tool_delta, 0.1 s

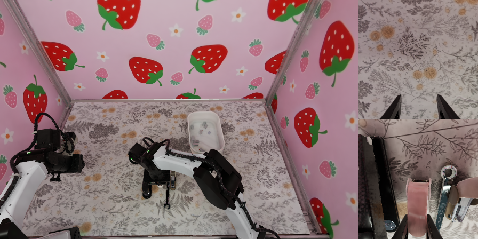R -89 845 365, 0 100 7, 100 0 1, 24. L -407 744 389, 0 91 41, 100 0 2, 49. Camera 885, 0 77 64, 100 0 0

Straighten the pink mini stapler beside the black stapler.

R500500500500500500492 L500500500500500500501
